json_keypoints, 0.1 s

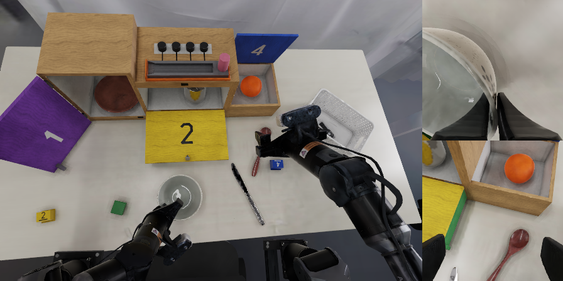R 322 -223 209, 62 15 -77, 24 -97 0, 86. L 148 69 55, 43 -14 -89, -57 73 -38, 5. Camera 150 -6 707, 29 -10 -95, -5 -99 9
{"right": {"points": [247.0, -241.0, 301.4, 309.3, -171.1, 209.5, 334.5, -274.2, 209.4]}, "left": {"points": [96.9, 85.4, 162.2, 140.7, 78.4, 50.0, 155.2, 59.8, 59.7]}}

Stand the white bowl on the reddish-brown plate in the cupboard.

{"right": {"points": [247.1, -241.1, 301.2, 309.6, -171.2, 209.5, 334.6, -274.1, 209.3]}, "left": {"points": [97.4, 83.3, 180.1, 144.2, 74.5, 69.5, 155.6, 60.1, 77.3]}}
